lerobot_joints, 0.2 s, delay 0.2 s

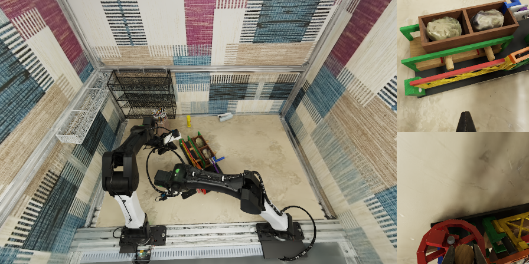R joints 73 131 121 -80 21 -41, 190 102 106, 33 -12 -94, 87 42 25, 19. L joints -2 108 83 -51 44 73, 390 176 131, 13 -69 -71, -98 -18 0, 0. Camera -111 61 889, 62 -2 -78, -3 -100 0
{"right_j1.pos": 73.3, "right_j2.pos": 131.4, "right_j3.pos": 121.4, "right_j4.pos": -80.3, "right_j5.pos": 21.2, "right_j6.pos": -40.9, "right_grip.pos": 20, "left_j1.pos": -2.4, "left_j2.pos": 108.3, "left_j3.pos": 82.7, "left_j4.pos": -51.5, "left_j5.pos": 43.8, "left_j6.pos": 72.5, "left_grip.pos": 0}

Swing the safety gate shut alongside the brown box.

{"right_j1.pos": 75.9, "right_j2.pos": 126.5, "right_j3.pos": 112.8, "right_j4.pos": -76.7, "right_j5.pos": 21.1, "right_j6.pos": -37.6, "right_grip.pos": 17, "left_j1.pos": -2.4, "left_j2.pos": 108.3, "left_j3.pos": 82.7, "left_j4.pos": -51.5, "left_j5.pos": 43.8, "left_j6.pos": 72.5, "left_grip.pos": 0}
